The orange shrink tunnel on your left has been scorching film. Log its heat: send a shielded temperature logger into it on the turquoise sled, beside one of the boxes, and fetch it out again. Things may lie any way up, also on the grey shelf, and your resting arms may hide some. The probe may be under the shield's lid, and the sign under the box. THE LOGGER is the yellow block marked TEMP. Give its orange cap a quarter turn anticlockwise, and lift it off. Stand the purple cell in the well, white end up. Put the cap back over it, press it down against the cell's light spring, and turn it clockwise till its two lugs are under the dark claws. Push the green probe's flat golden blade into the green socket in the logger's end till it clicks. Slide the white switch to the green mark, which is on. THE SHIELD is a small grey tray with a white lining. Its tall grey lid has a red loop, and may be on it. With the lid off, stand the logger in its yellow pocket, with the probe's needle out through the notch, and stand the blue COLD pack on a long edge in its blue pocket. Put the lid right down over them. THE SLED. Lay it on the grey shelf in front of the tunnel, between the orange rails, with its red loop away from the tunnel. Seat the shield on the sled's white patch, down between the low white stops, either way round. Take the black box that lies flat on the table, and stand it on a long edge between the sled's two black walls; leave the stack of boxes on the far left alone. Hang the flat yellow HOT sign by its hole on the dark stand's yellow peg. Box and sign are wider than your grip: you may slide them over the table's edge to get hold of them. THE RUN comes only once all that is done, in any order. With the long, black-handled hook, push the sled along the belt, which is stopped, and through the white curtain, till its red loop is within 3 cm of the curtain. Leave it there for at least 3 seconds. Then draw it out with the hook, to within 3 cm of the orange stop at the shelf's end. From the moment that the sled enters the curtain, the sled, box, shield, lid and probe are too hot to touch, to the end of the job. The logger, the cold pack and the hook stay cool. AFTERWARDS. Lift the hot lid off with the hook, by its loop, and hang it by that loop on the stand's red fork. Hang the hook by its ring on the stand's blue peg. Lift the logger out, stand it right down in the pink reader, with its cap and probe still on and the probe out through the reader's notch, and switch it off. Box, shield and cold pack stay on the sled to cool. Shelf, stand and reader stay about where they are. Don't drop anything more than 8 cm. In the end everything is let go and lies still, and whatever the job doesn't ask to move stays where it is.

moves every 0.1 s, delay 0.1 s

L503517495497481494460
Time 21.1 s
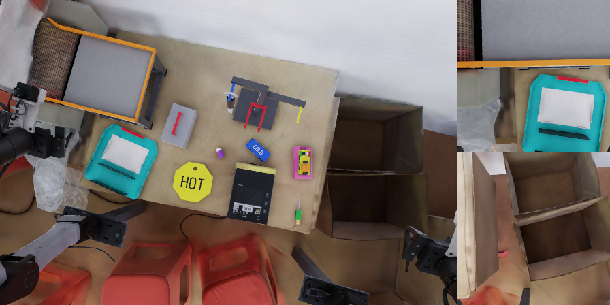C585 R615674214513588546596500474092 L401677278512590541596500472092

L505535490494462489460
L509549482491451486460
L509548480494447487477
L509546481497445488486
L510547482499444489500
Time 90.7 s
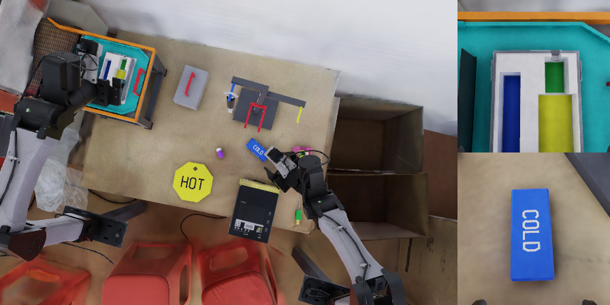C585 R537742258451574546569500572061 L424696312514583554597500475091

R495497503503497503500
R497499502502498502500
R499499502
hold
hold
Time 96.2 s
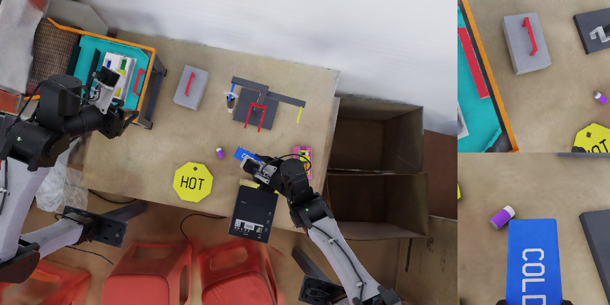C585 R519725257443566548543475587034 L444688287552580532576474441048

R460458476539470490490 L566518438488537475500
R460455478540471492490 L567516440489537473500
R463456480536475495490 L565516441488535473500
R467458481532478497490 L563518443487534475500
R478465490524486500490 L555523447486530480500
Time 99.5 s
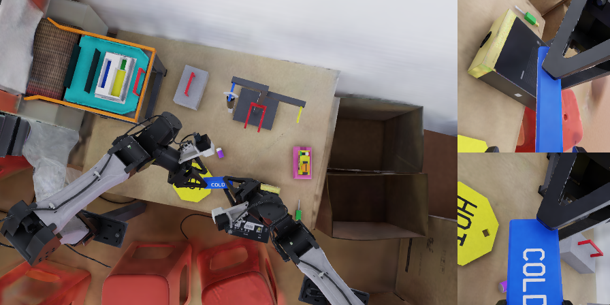C585 R499710242428550548498429570034 L487710245573551454504430429048

L511491499
L508491500
L506491501
L506491501
L506491501
L506491501
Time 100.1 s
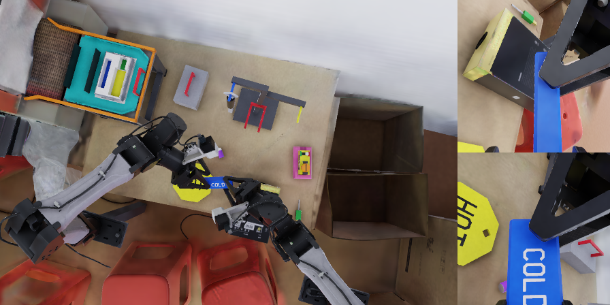C585 R499710242428550548498429571034 L489711244572551453503430429048

L504492501
L502496500
hold
hold
hold
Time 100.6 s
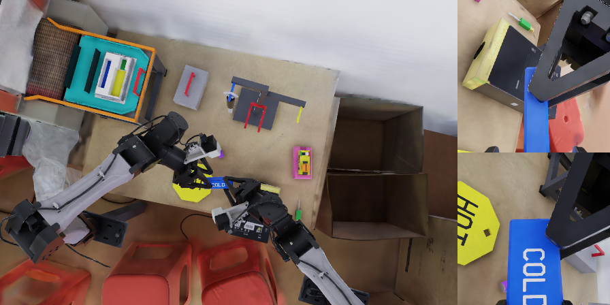C585 R499710242428550548498429571034 L490708244573550453501431427048

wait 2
L499501500499500501460
L499500500499500501460
L499500500499500500473
L499500500499499500486
L499500500499500500486
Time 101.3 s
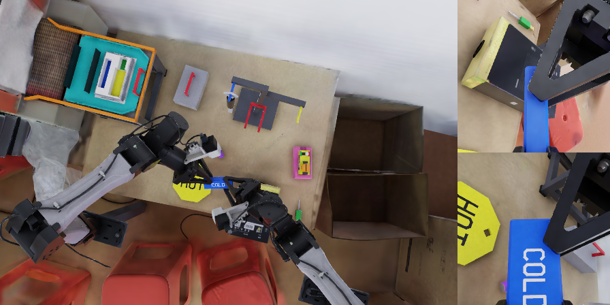C585 R499710242428550548498430571034 L490708244573550453501431428015

L499500500499500500486
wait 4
R500500500501500500522
R500500500501499500522
R500500500501500500520
hold
hold
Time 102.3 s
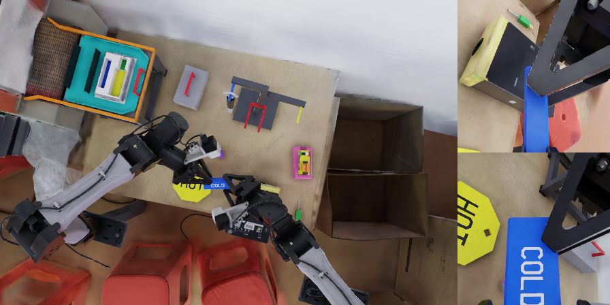C585 R499710242428550548498430571054 L490709244572550452501430429015

hold
R508495496
R513492493502501501500
R517489490503501501500
R513486494503501502500
R517482494504502502500
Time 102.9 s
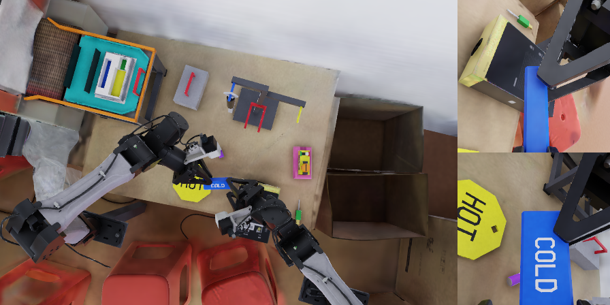C585 R502710239428550548498429571054 L490709244572550452501430429015

R522481490504503503500
R519486490503502502500
R511488496503501502500
R504494501
R503500501
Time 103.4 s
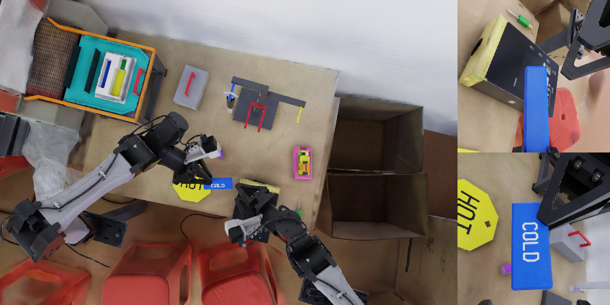C585 R507704236428546552502427568054 L490709244572550452501430429015

R503500501
R503500501
R502499501
hold
R499498499
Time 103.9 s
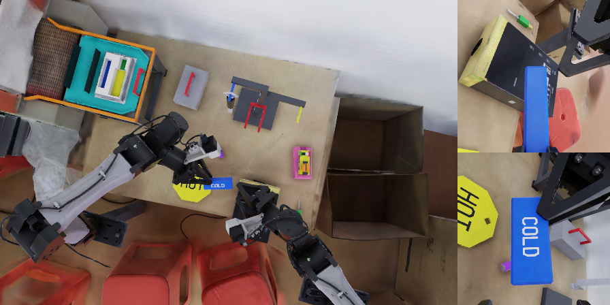C585 R508705237429547552502427568054 L490709244572550452501430429015

R499498499
R499498499
R499497499
R499498499
R499498499 L478497519508490506490
R499498499 L456493539515481512490
R481486520492504512500 L440480553520473514490
R462475541485507524500 L431467558523470514490
R447470562479510532500 L432463553523471514490
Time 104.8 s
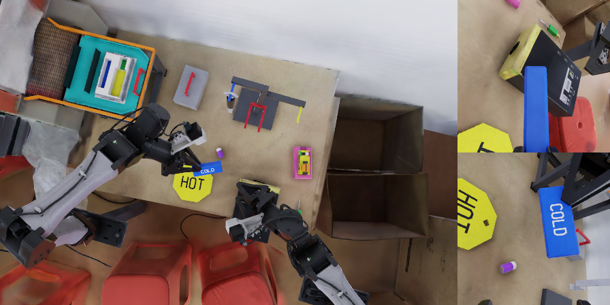C585 R506703239427545552506428569054 L480704256576558471518438424015

R443474570477510534500 L435464552522471515490
R444484569474509535500 L436461555522470515490
R445489568472508536500 L436456558524468515490
R446500568470506536500 L433454561525466514490
R448508568469504537500 L431453563525464514490
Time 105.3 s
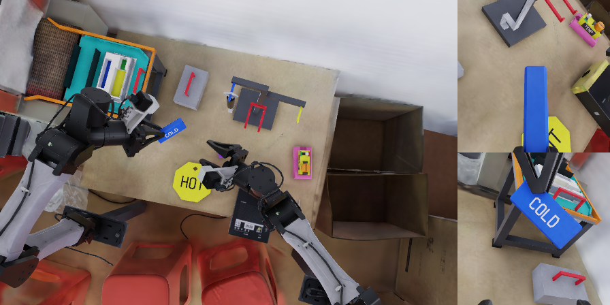C585 R485694266419526552538456581054 L459690277571569515553462424015

R455521562472503532500 L427458565525461513490
R463530556475502528500 L424462566525459513490
R478526535482501518500 L424474564524459513490
R489517518488501511500 L426478564526459512490
R496508506493500506500 L435490556524464510490
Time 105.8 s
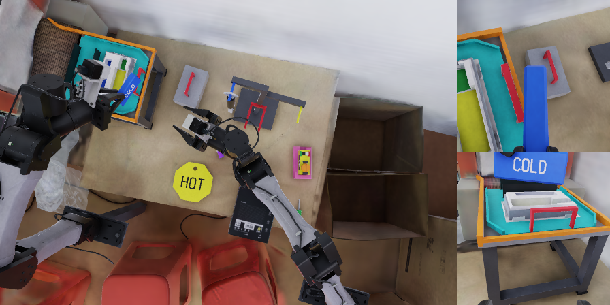C585 R470701287414512550550494587054 L435682300546570555584486448015

R496502505497500504500 L443505547519469509490
R496503505498500503500 L459506532515478507490
R497505505 L472499523514484505490
R498509504 L482497517512489503490
R498515503 L485499513511491503490
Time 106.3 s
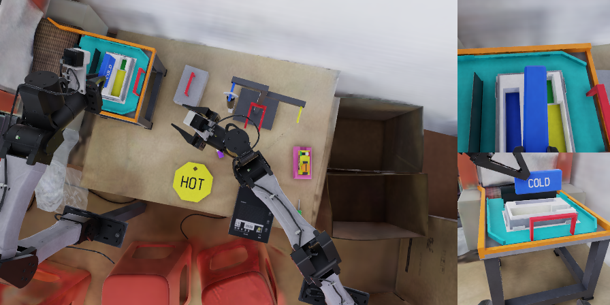C585 R470698288414509550550498587054 L423689311526566570595497467015

R499514502 L486503509509492503490
R500507501 L485506506507492503490
L486499506507493503490
R500496500 L487491507508493502490
R500496500 L486492505506493503490
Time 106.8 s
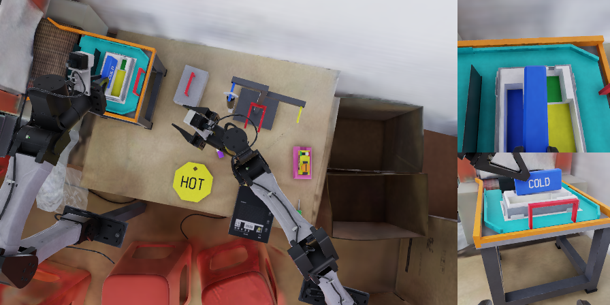C585 R469703288414511549550500587054 L422695312525565571595498468015

R500496500 L486492505506493503490
R500497500 L486492504506493503490
L486492504506493503490
L487492503505493503490
L489492503504494502490
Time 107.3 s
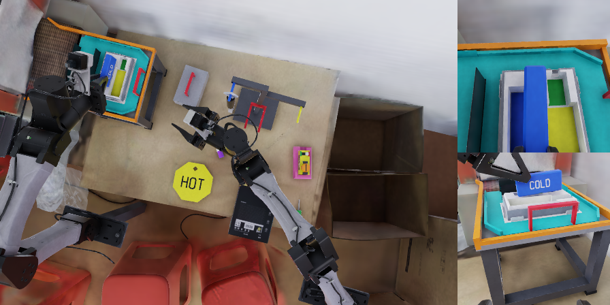C585 R469702288414510549550500587054 L421695312523564573595500470015

L492493502503496501490
L496493502503498500490
L499493501
L501495501
L502498501
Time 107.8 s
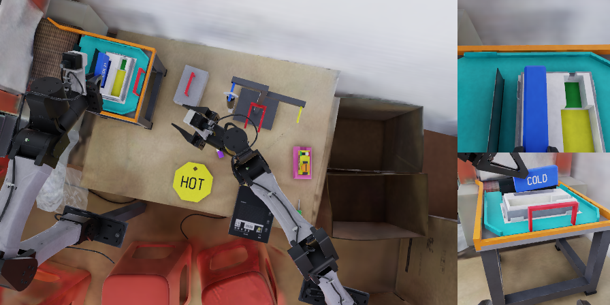C585 R469702288414510549550500587054 L419693313518562576597502475015

hold
hold
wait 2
L501501500
L500502501
L500507501498500500490
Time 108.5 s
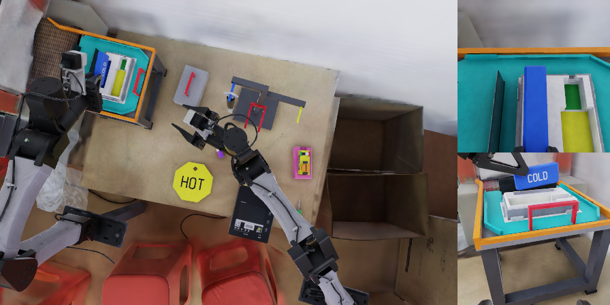C585 R469702288414510549550500587054 L419693313518562577597502475015

L500511500497500501490
L500512498497500501490
L500512496497500501490
L499513493496501501490
L499512492496501501490
L499510491496501501490
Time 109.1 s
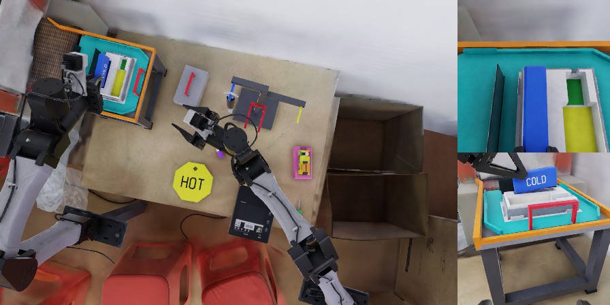C585 R469703288414511549550500587054 L418695312518563576597502475015

L499508493495501501490
L500507495493501501490
L500507496492501501490
L500508497490500502490
L501507500491500502490
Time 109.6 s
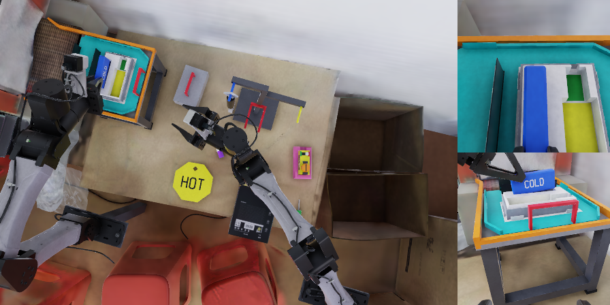C585 R469703288414511549550500587054 L418695311518564575597502475015

L502508503491501501490
L501511502491501501490
L501511500492501501490
L501511498493501501490
L502510498493501501490
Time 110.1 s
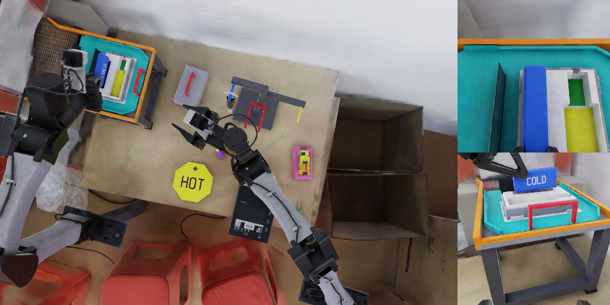C585 R469703288414511549550500587054 L418695313517566573597502476015

L502510498494501501490
L502509498494501501490
L502509498495501501490
L501507498496501500490
L501507497496501500490
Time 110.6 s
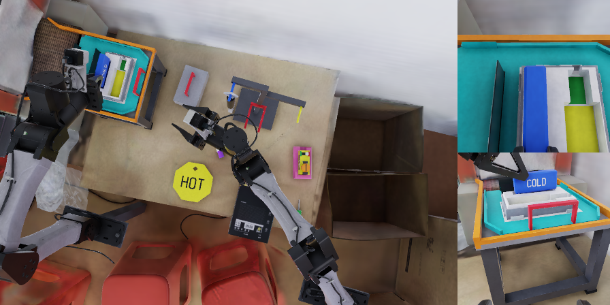C585 R469703288414511549550500587054 L418695313517568571597502475016

L501506497497501500490
L501506497
L500506497
L500505498
L500505497
L501505497
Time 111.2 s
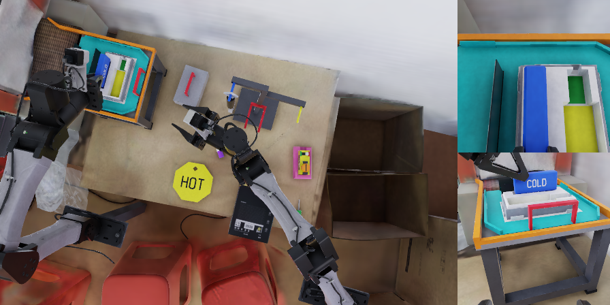C585 R469703288414511549550500587054 L418696313517569570597502475016

L501505498
L500505498
L500505498
L500505498
L501505498
L500505498
L501498500500500500490
L502491503502500500490
L502489503504500499490
L502490502506500499490
L502489502509500498490
L502488502511500497490
